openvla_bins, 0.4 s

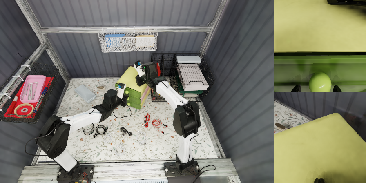R 1 -98 895, -49 -19 85, 81 -47 36, 0. L -79 17 876, 43 -41 80, 89 37 -29, 36. Camera 877, 0 -63 -78

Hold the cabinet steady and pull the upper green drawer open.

128 128 128 128 128 128 0 128 128 127 127 128 128 85
